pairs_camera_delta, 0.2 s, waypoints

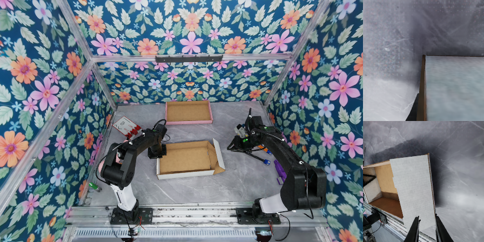R 265 147 854, -50 40 77, 86 35 38, 22. L -136 216 953, 2 60 80, 99 -9 5, 10. Camera 910, -2 -61 -79

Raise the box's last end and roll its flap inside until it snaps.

R: position x=+25 y=+17 z=+18 rotation rx=+2.6 ry=-14.5 rz=+6.3 grip=+8 | L: position x=+2 y=+8 z=+9 rotation rx=+0.3 ry=+0.1 rz=+0.6 grip=-10
